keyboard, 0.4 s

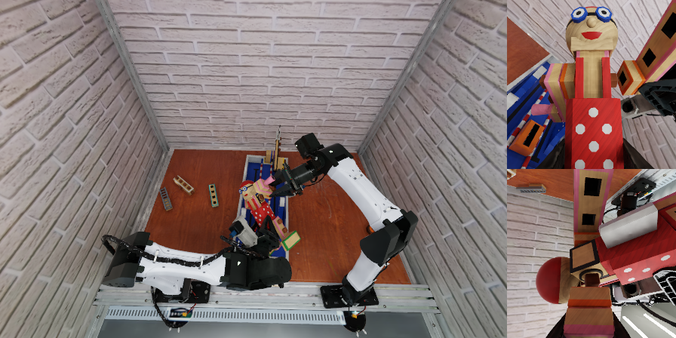R 60 563 365, -86 43 -26, 34 10 -93, 31. L 36 624 287, 14 12 98, 67 -75 0, 46. Camera 890, 1 78 63, 100 -1 0

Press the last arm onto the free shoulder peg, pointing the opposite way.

R> x31 L> d9 f3 w3 i5 q5 x46
